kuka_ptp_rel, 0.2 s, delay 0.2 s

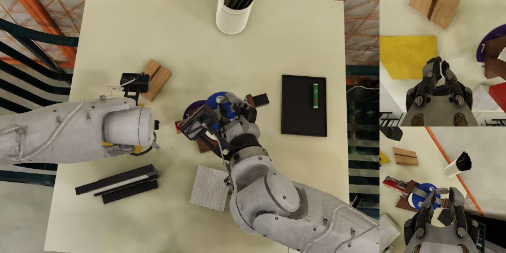R joints -44 -41 19 -130 -85 24 61, 438 -88 221, 86 26 -44, 50 -60 62, 31. L joints 6 -62 20 -93 -38 56 -17, 421 114 42, 26 0 -96, 2 -100 0, 0. Camera 215 -20 915, 23 2 -97, 7 -100 0

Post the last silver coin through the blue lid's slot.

R: PTP_REL {A1 -4.40, A2 -1.33, A3 3.43, A4 -0.88, A5 0.72, A6 4.61, A7 2.00}
R: GRIP(0.0)
